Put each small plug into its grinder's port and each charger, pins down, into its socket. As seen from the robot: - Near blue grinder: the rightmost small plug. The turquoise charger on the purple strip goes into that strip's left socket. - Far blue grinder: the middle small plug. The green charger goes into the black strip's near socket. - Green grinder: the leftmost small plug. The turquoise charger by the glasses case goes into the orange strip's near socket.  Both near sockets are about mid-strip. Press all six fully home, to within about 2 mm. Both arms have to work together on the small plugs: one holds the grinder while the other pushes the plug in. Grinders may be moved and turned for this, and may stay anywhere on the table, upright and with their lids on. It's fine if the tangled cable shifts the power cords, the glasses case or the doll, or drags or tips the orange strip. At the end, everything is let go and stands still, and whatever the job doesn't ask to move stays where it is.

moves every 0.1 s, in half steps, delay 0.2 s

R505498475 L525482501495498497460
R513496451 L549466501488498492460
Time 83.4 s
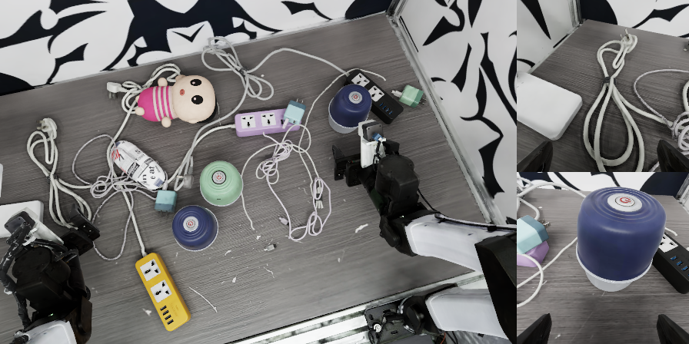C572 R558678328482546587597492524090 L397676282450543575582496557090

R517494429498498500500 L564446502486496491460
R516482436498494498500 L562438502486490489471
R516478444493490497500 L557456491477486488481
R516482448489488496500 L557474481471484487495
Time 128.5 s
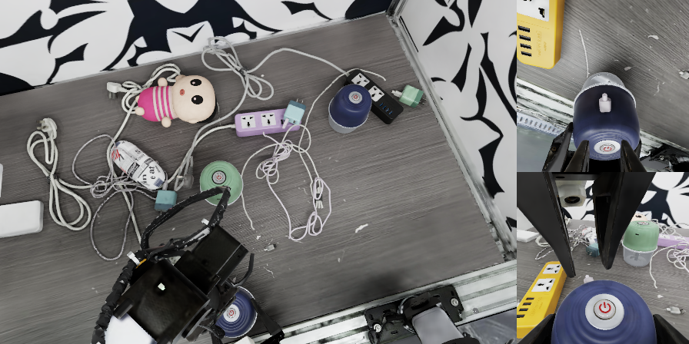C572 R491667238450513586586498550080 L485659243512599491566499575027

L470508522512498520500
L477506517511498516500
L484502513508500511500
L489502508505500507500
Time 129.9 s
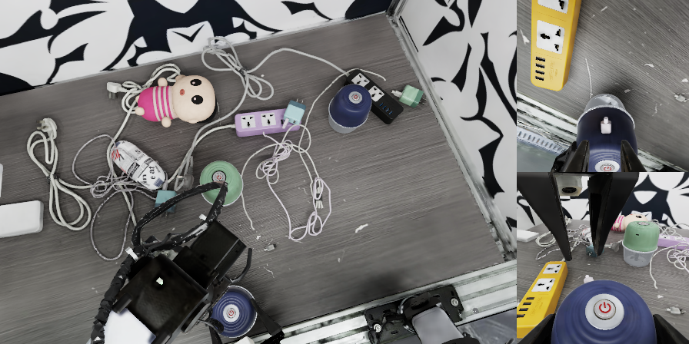C572 R491667238450513586586498551080 L480659247502600497565501576027

R505468493 L417474490
R506450487505504507500 L413474484498508500500
R505440485505504507500 L417476483498508500500
R507428482506502509500 L417478481496510501500
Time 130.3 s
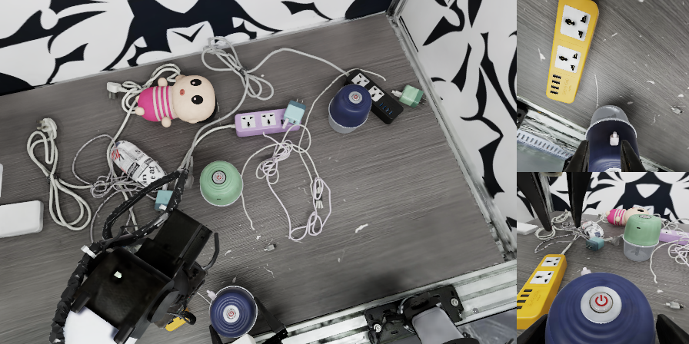C572 R492669238450517585586497552089 L470656249503600498562500579027

R513428485507502507500 L415478482496512501500
R515426485509502506500 L419480483496512501500
R510420500505498505500 L450486483496512501500
R509426517502494502500 L479490484498514500500
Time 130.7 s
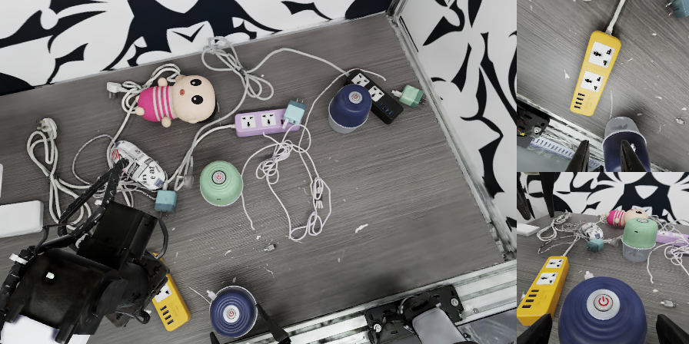C572 R493665235450518585586497551089 L458653250503600498561500580027

R506436550495490497500 L495492487500512500500
R484434566488486500500 L498492490502508500500
R471442561488486502500 L498492492502506500500
R460450557488482500500 L498492492
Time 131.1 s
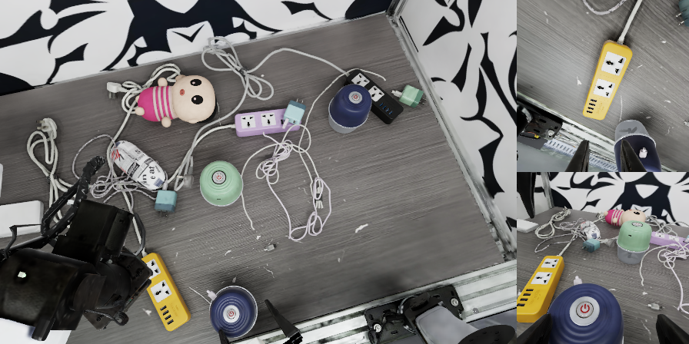C572 R497661237449522583584494553089 L451652248502600496563502578027

R456454557488480500500 L499494494
R463456570485478499500 L499496496
R469454579484480499500
R468456576484476499500
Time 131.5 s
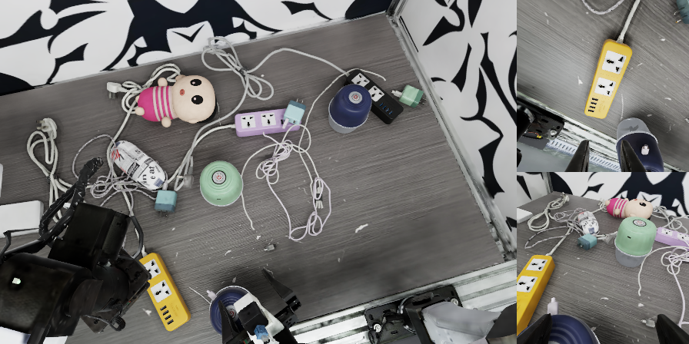C572 R496660251447536577581493559089 L451651248502600497564501576027

R467458574485476497500
R469462573485474495500
R468460576487474494500
R464450576487474496500
